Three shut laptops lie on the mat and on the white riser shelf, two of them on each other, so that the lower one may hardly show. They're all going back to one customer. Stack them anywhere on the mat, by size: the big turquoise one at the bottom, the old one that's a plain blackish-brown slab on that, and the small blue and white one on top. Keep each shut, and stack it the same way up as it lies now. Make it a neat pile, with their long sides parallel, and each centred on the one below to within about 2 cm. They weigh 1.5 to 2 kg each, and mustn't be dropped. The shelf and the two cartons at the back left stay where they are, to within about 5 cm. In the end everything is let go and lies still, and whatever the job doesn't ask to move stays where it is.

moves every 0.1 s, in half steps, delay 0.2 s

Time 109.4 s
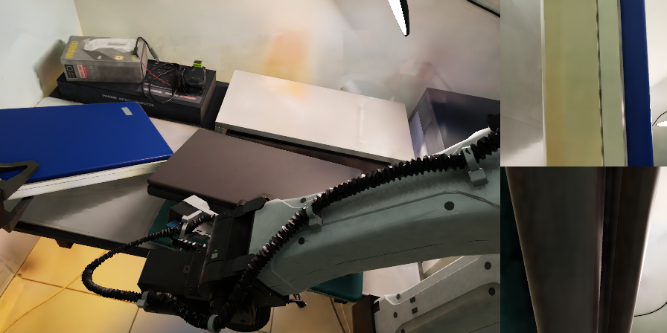C549 R518606323518540590511408539027 L434612333547527584523404517039

R501432514542496508490 L494480511514500511490
R501436514539496509490 L491480511514500511490
R503444513536496509490 L491480511514500511490
R503448513534498509490 L491478511514500511490
R503448513534498509490 L492480509514500511490
R503448513534498509490 L492480509514500511490
R503446513534498509490 L492480509514500511490
R503446513534498509490 L492478509514500511490
R503446513534498509490 L492480509514500511490
R503446513534498509490 L492478509514500511490
R503446513534498509490 L492480509514500511490
R503448513534498509490 L492480509514500511490
R506446512535496505490 L494480511512500510490
R510446513534494499490 L495480509512502510490
R513430516542492496490 L495480509514502509490
R515414520552490490490 L494480508514502509490
R515404523557490487490 L495480509514502509490
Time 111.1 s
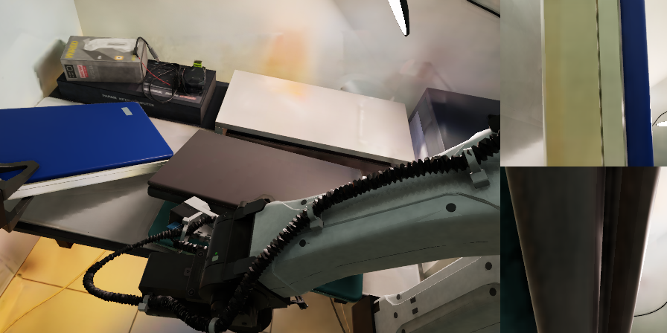C549 R519606323517540590511408539027 L434612333547527584523404517039

R515394525564488482490 L497482507514504509490
R515410523555490483490 L497480507514504509490
R516424521547490484490 L497480507514504509490
R515444517537492486537 L498480509514504509490
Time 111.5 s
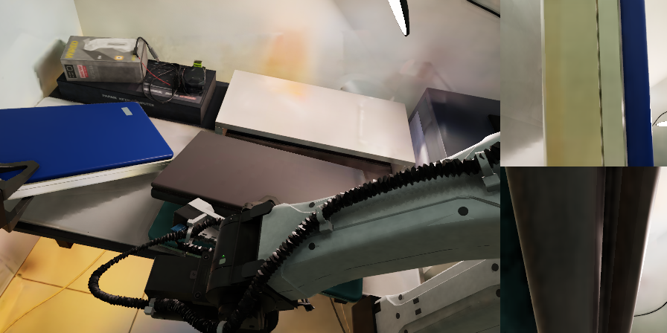C549 R520606322517540590511408538027 L434612333547527584523404517039

R514464514527494486537 L498480509514504509490
R511484512521494486530 L498480509514504509490
R509506508516496487500 L497480507514504509490
R509520505513496487500 L497480507514504509490
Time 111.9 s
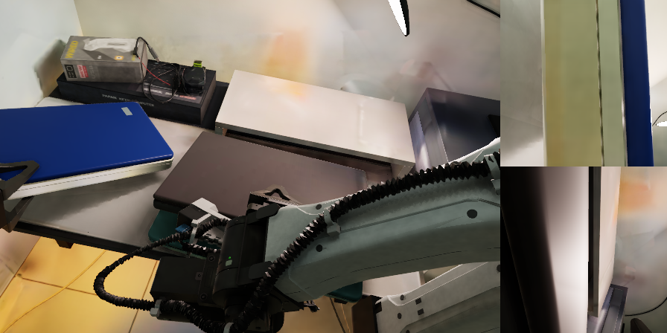C549 R521605322517539591511408537063 L434612333547527584523404517039

R506528502509496486500 L497480507514504509490
R509542495500498490500 L498480509514504509490
R514554489490500490500 L498480509514504509490
R516548487490500490500 L498480509514504509490
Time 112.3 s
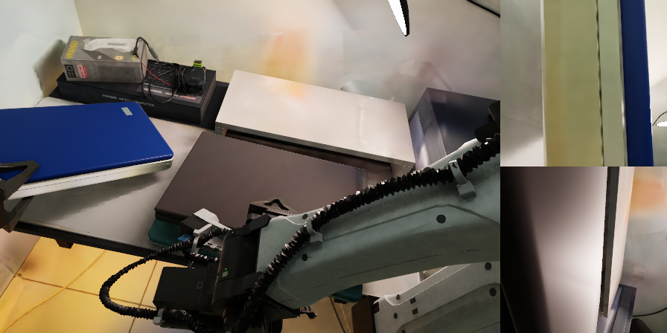C549 R522613321518543589511410541063 L434612333547527584523404517039

R514532489496500489500 L497480507514504509490
R510514490506498489500 L497480507514504509490
R506500487512498489500 L498480509514504509490
R502500476509500489500 L498480509514504509490
